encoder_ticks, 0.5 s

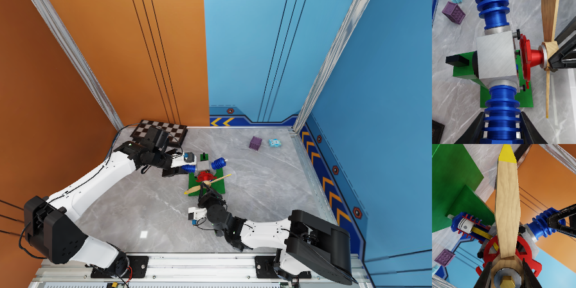R joints 66 85 27 47 43 -116, 257 -15 153, 92 37 -16, -9 57 82, 32. L joints -25 90 81 -48 28 61, 322 69 193, 20 -60 -77, -97 0 -24, 39. Camera -54 -64 796, 64 1 -77, 0 -100 -1
2796,3017,2357,2586,2541,726,32,1763,3073,2968,1498,2363,2746,39

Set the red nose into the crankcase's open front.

2791,3024,2361,2597,2540,722,0,1762,3067,2960,1509,2367,2741,0
